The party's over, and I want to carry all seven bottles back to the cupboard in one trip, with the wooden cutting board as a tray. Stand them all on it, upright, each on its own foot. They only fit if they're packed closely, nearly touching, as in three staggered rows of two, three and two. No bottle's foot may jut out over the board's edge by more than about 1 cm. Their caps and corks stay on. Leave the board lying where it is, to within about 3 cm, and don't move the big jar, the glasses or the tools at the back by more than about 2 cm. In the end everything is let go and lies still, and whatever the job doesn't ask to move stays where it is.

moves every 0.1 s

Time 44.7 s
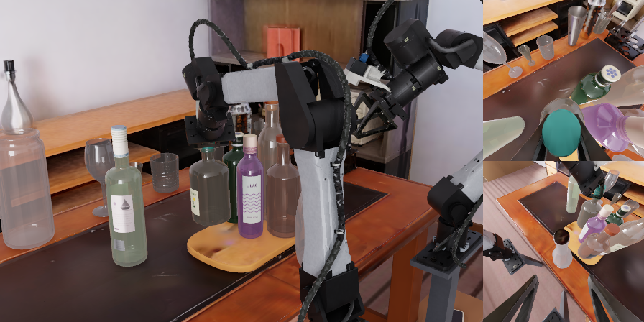C520 R556572489426567490490503599070 L479591529482565574597499524034

R499499499 L500495498
R499498499 L500496498
R499498499 L500496498
R499498499 L499497498
L499499498
hold
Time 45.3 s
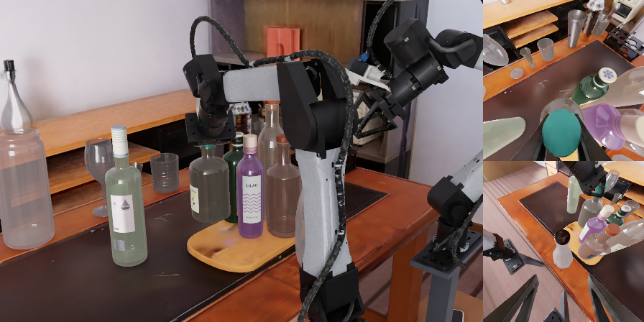C520 R556572489426567490489503599070 L479590529481564575597500524033

L500503500
L500503500
L500503499
L500503499
L500503499
L500503499
L500503500
R493503500 L501507501
R487506499 L502512502
R478512499499500501500 L503518503
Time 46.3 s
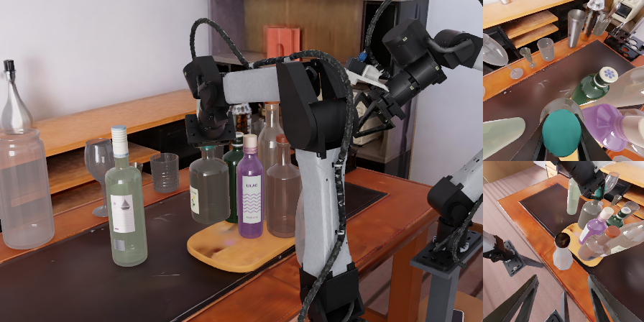C520 R554572489425566490489503599070 L479591529481564575597500524033

R472518499 L505523504
R470522498 L506523505
R470520497 L505520507
R473515498 L502514506
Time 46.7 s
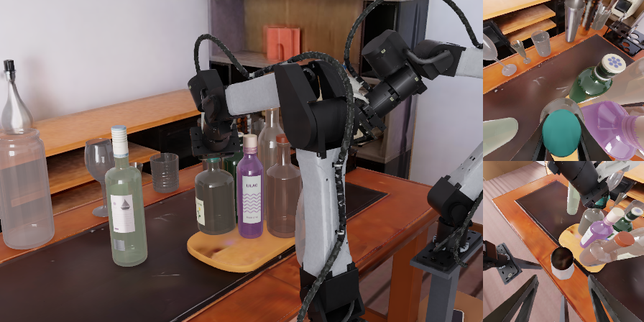C520 R544578488427568491490503599070 L482598529483565574597499523033

R476514498 L499509506
R482510499499500501494 L497506505
R486509499499500501494 L497505503
R490509499499500500489 L497506502
